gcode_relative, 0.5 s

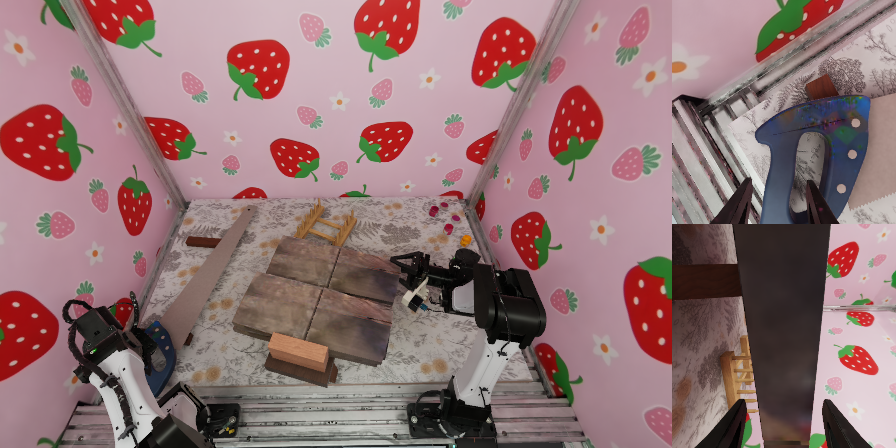R 351 -193 148, 29 96 0, 2 -1 100, 57. L 120 467 102, 24 42 -88, 84 -55 -4, 39. Camera -122 -29 871, 66 0 -75, 0 -100 0

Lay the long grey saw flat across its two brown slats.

T1 G91 G1 X-0.1 Y-1.3 Z-0.6 A-0.1 B0.0 C-0.1 S55.9
T2 G91 G1 X-3.4 Y-2.5 Z-23.7 A1.6 B-0.5 C-3.5 S39.2
